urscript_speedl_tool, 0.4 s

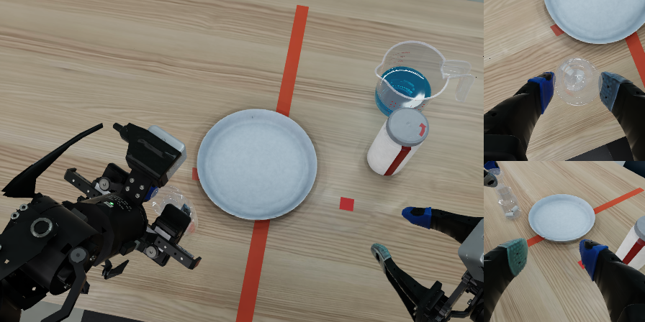R 159 495 125, -68 31 66, 69 0 72, 45. L -88 545 175, 32 83 45, 82 1 -58, 37. Camera 656, 0 92 39, 100 0 0

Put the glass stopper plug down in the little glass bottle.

speedl(in_tool([0.000, 0.000, 0.000, 0.00, 0.00, 0.00]), a=5) # right
rq_move(127) # right
speedl(in_tool([-0.022, 0.001, 0.033, 0.00, -0.01, 0.00]), a=5) # left
rq_move(188) # left
